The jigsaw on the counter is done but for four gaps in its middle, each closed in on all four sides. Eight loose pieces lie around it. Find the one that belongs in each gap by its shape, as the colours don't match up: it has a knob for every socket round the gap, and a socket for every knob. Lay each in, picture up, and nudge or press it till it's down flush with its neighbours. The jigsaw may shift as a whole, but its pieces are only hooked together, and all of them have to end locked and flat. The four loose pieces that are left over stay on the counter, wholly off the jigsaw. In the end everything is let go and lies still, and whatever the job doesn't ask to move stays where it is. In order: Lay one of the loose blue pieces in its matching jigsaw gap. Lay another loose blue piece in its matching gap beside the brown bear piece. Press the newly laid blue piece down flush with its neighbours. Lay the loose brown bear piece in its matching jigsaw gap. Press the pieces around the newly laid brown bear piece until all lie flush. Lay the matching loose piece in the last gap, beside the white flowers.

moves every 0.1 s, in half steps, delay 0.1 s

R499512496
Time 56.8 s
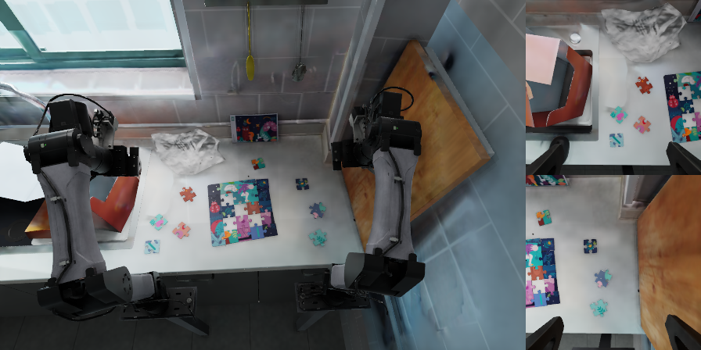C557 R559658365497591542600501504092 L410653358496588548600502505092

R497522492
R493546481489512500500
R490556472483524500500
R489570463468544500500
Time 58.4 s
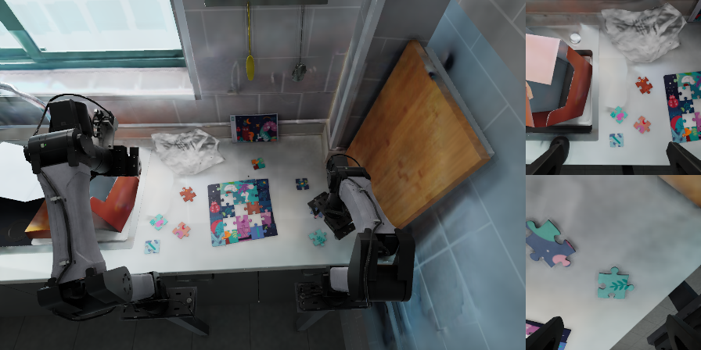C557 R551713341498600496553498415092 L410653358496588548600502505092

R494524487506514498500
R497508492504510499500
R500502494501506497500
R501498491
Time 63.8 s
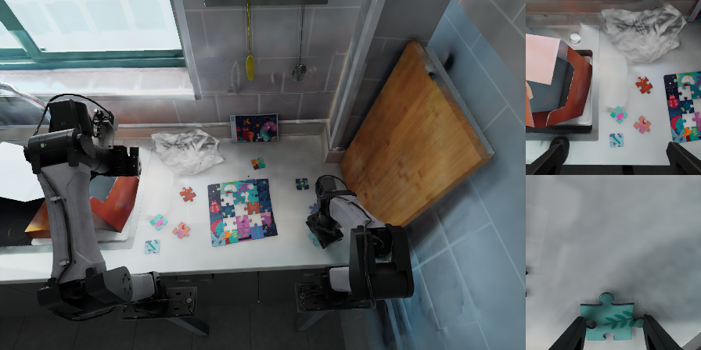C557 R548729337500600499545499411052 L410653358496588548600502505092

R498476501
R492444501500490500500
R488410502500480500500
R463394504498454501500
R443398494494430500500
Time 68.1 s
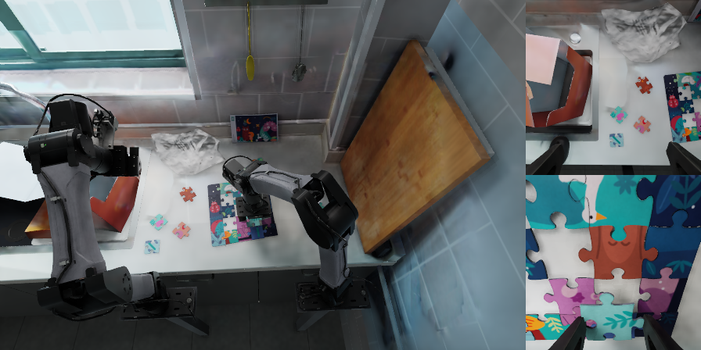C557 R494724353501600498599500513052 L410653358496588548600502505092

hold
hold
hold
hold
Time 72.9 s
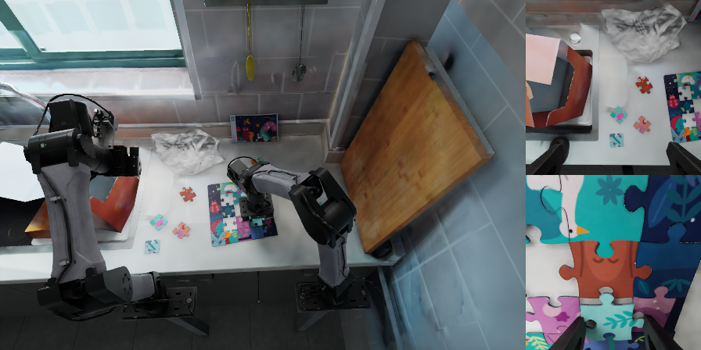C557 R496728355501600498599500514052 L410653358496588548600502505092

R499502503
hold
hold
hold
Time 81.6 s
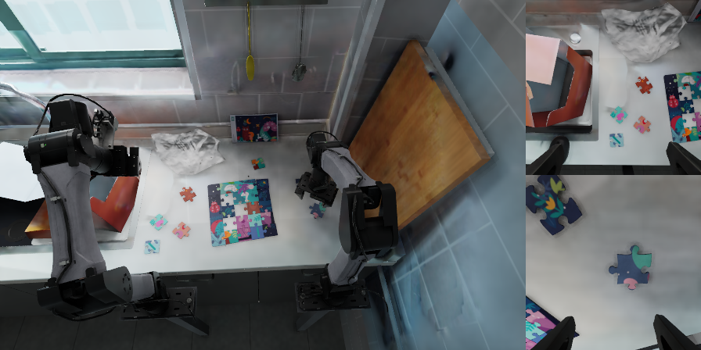C557 R543713363499600497590499457071 L410653358496588548600502505092

R518536509502494499500
R508530506
R503528503
R503526503
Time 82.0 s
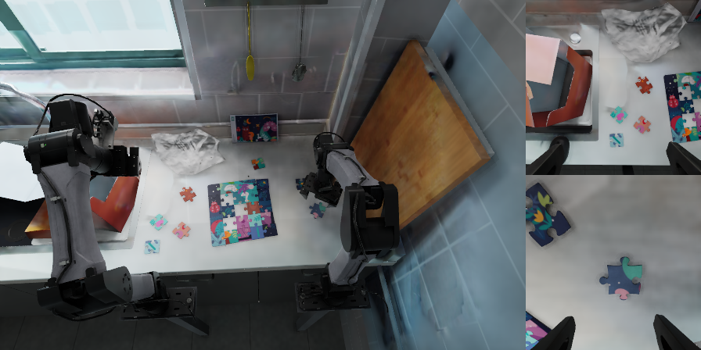C557 R546715364499600499591500458071 L410653358496588548600502505092

R503526501
R503526501
R504524499
R503516501
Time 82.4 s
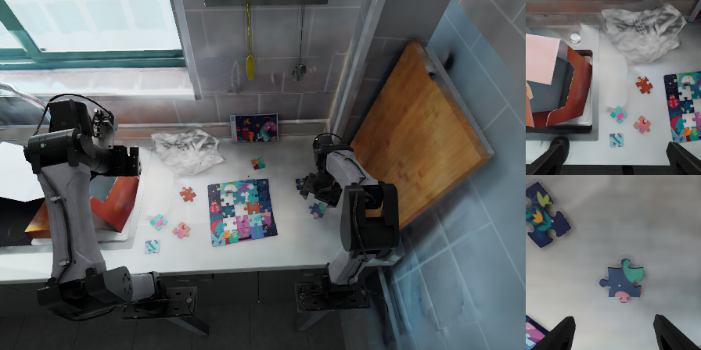C557 R546716364499600499591500458071 L410653358496588548600502505092

R503510501
hold
hold
hold
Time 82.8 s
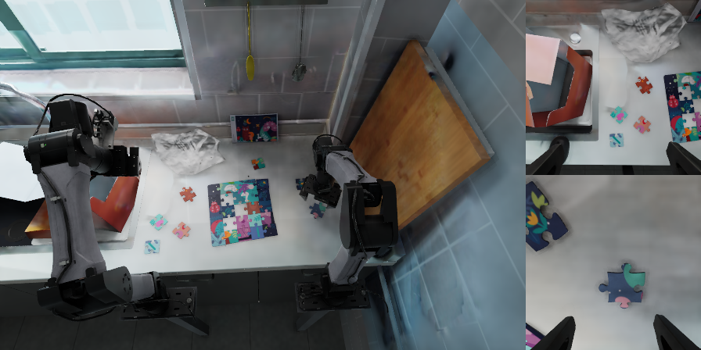C557 R546718365499600499591500459071 L410653358496588548600502505092

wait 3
R505504496
R509506497500504500500
R509518497
R511526500500506500500
R505534502
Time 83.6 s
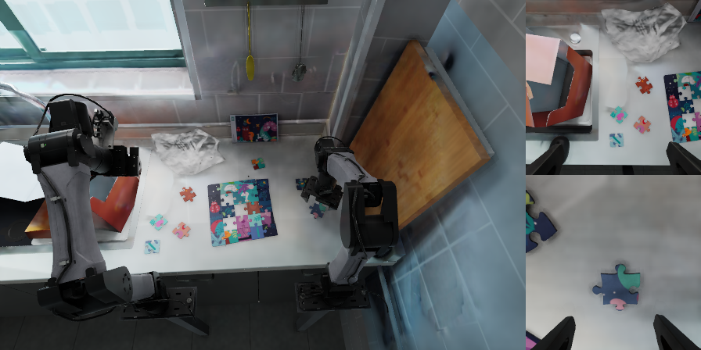C557 R548720363499600497590500457071 L410653358496588548600502505092

R503538508
R499536509
R500530511
R500522513506500500500
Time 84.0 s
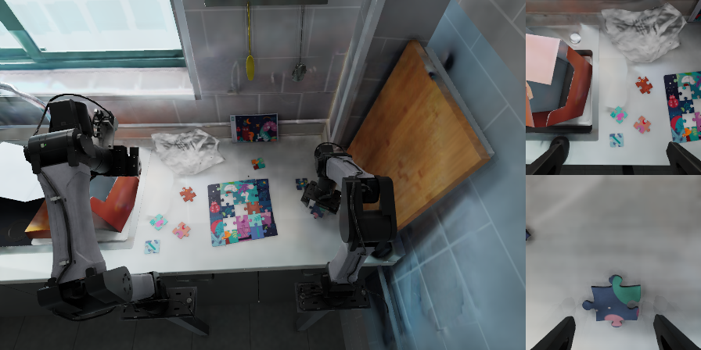C557 R548726362499600496590499456071 L410653358496588548600502505092

R500516513506500500500
R500510511
R499506509
R500502506
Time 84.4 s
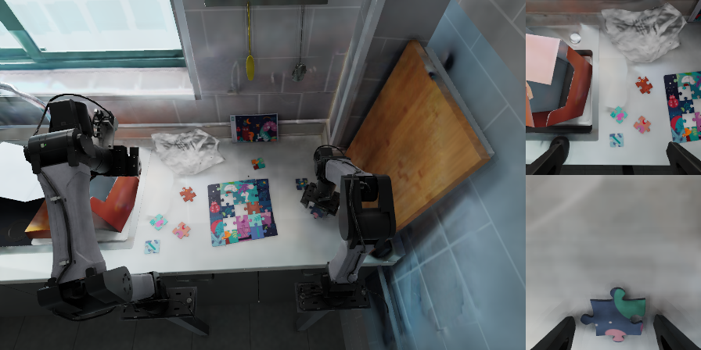C557 R548729363499600497590500456071 L410653358496588548600502505092

R500500506
R500500506
R500500506
R500500506
R500500506
R500500506
R500500506
R500500506
R500500506
R500500506
R500500506
R499500504
R499500504502500499495
R499500504502500499495
R499500503502500499492
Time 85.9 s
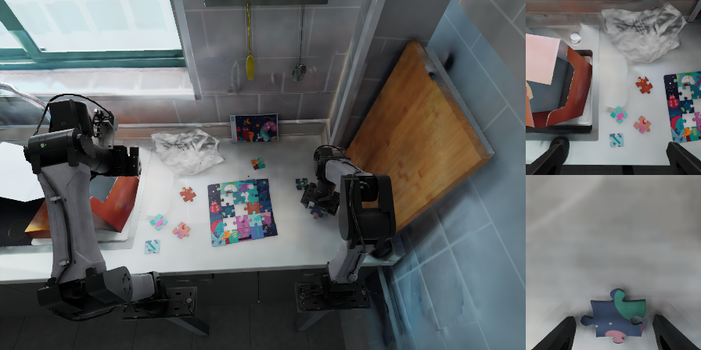C557 R548729363499600497590499456069 L410653358496588548600502505092

R499500503500500500492
R498500501500500500492
R498500501501500502492
R498500501501500502492
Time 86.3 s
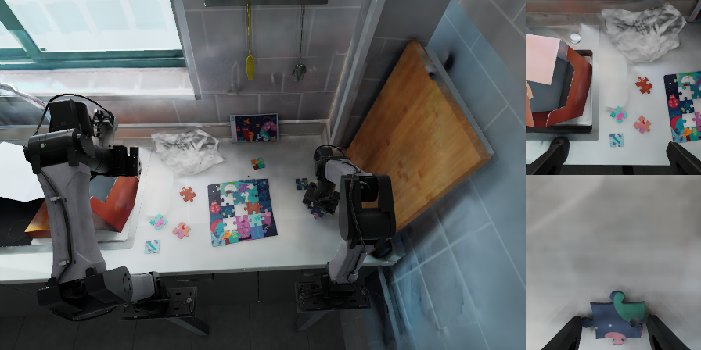C557 R548729364500600498590499456058 L410653358496588548600502505092

R497500499501500502492
R497500499499500503492
R497500499499500503492
R496500499499500503495
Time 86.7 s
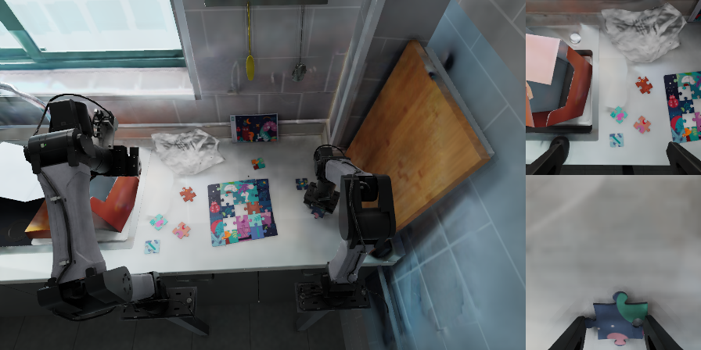C557 R549729364500600498590499456052 L410653358496588548600502505092

R496500499501500502495
R496486499501500502506
R496474499
R481438500500496500500
R465402502500492500500
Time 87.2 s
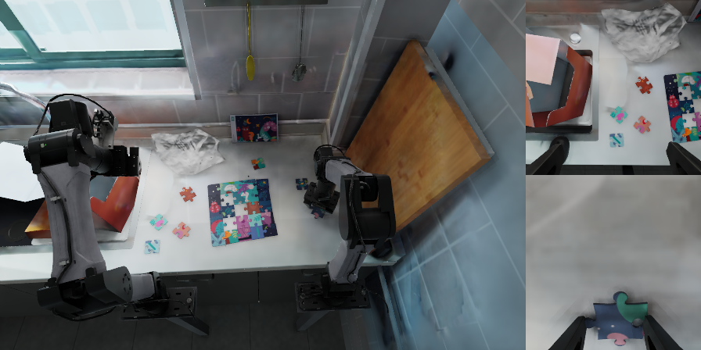C557 R548729364500600498590499456052 L410653358496588548600502505092

R419396505500478500500
R377410499500466500500
R349448487496458499500
R346474484493456498500
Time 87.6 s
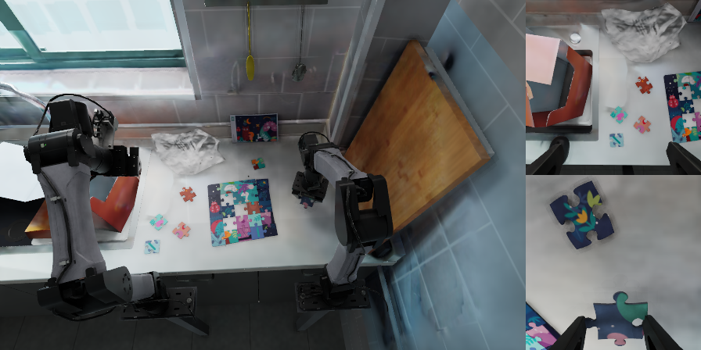C557 R534717369499600502596502471052 L410653358496588548600502505092

R351494491490458497500
R353502496492458494500
R353500498494464496500
R356496499496466495500
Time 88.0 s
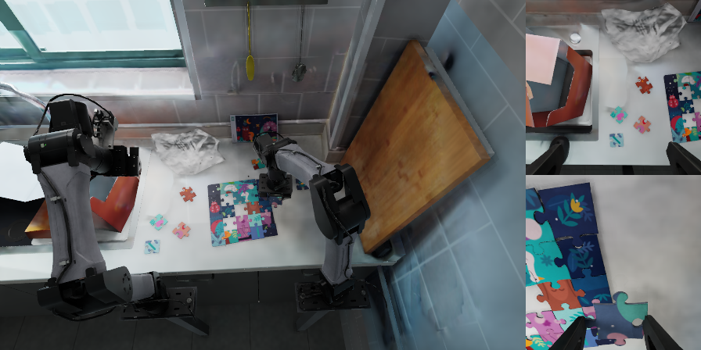C557 R507718369498600500600502499052 L410653358496588548600502505092

R391494496496480495500
R423492493496490495500
R462500482494500494500
R479506478494504494500
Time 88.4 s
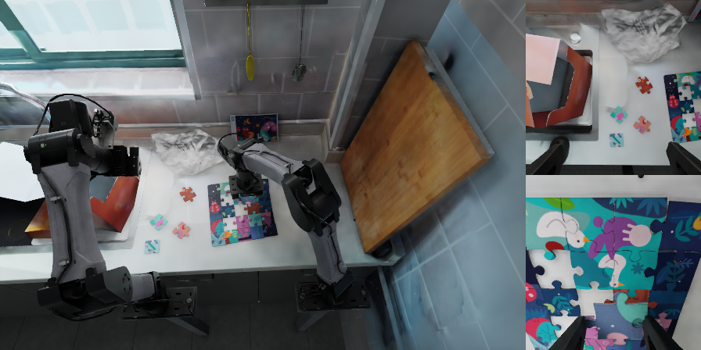C557 R487719370498600501599502515052 L410653358496588548600502505092

R486512473494506494500
R487516475496506495500
R488516477496504495500
R492518482497504497500
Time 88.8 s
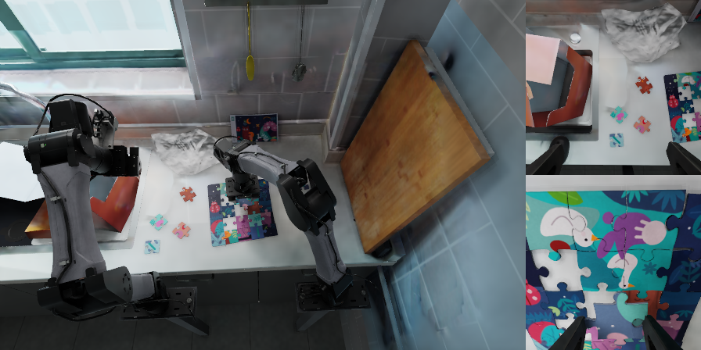C557 R485721369499600499599501514052 L410653358496588548600502505092

R496516489499504496500
R497512491
R497508491
R497506491
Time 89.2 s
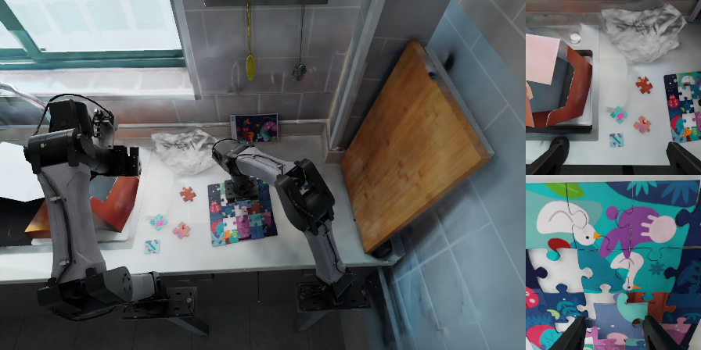C557 R484723368499600499599501514052 L410653358496588548600502505092

R499506490
R499504490
R500504489
R501504491
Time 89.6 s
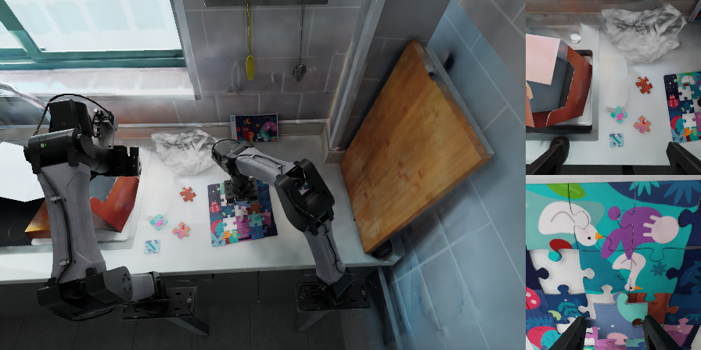C557 R484723368499600499599501513052 L410653358496588548600502505092

R502502495
R504502499
R506500500
R504498501
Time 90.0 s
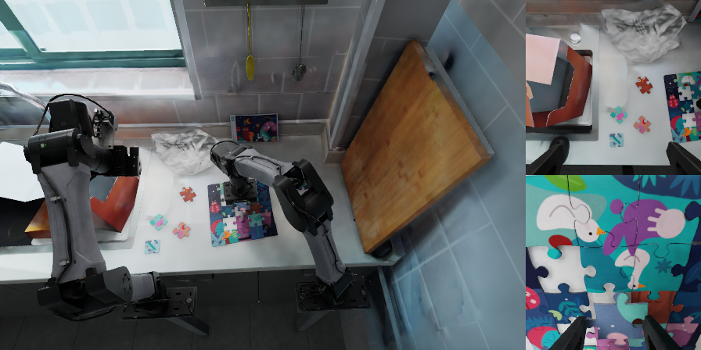C557 R483724367499600498599501512052 L410653358496588548600502505092

R504498501
R504498501
R504498501
R504498499
hold
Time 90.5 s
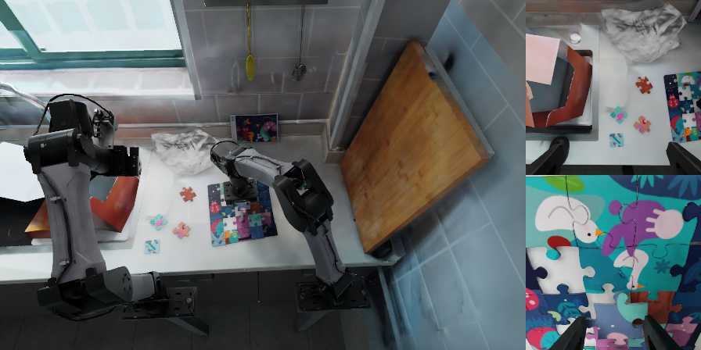C557 R483724367500600499599500512052 L410653358496588548600502505092

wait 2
R498500494
R493502492
R490506489498498501500
R487510486
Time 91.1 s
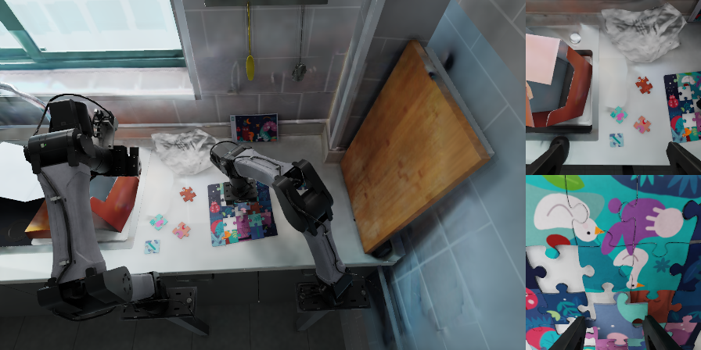C557 R483724367501600499599500513052 L410653358496588548600502505092

R490514489498498501500
R490518491
R492520494
R490520497
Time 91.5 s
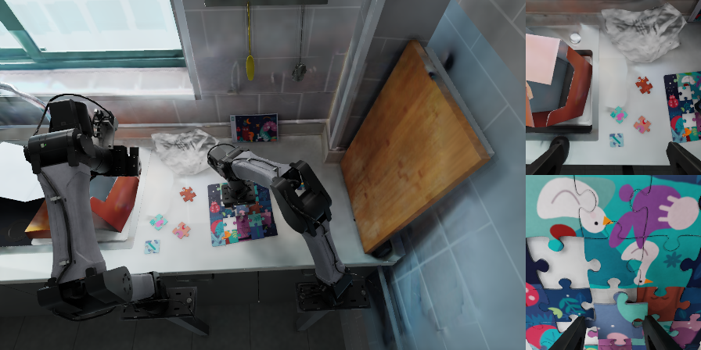C557 R482725365502600498599499514052 L410653358496588548600502505092

R490518501
R489516504
R487514506
R487512506504500505500
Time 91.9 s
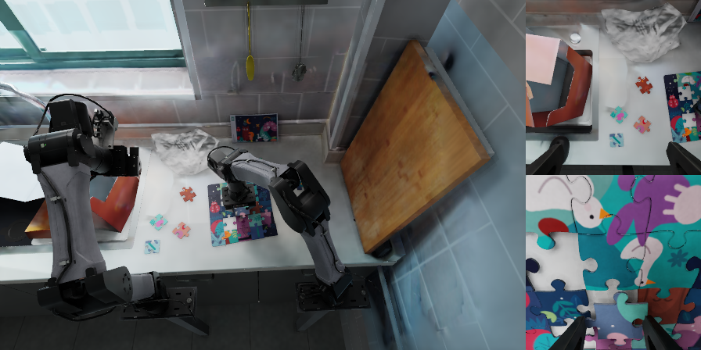C557 R483727364503600496599498514052 L410653358496588548600502505092

R487510506504500505500
R487508506504500505500
R487508506
R487508506
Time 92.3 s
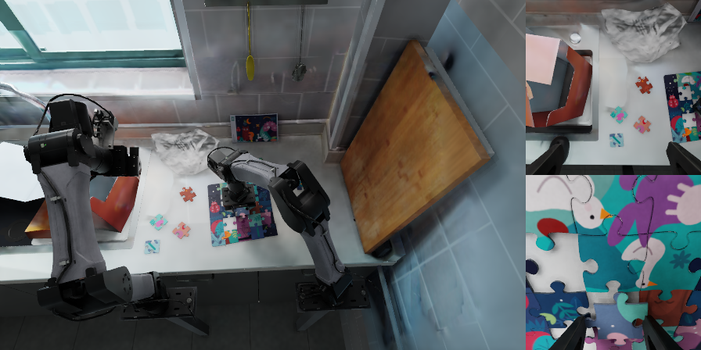C557 R482727364502600497599498514052 L410653358496588548600502505092

R491506505
R493504505
R496502501
R496500501
